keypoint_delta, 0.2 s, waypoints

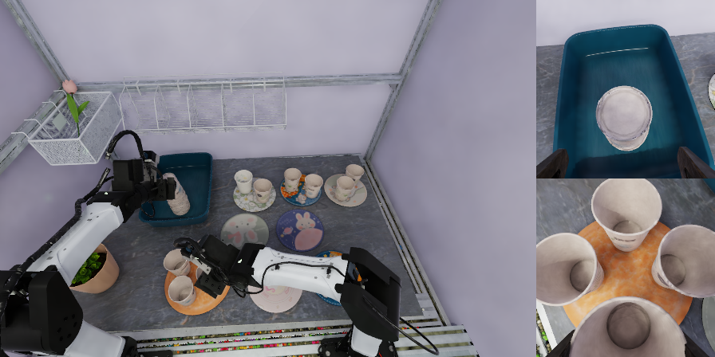R -169 706 253, -53 82 22, 39 1 92, 70. L -350 617 509, 1 64 77, 100 0 -1, 84. Camera 818, 0 76 66, 100 0 0

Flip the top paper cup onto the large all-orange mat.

R501500500502500504498501494 L501501500495501498504502498
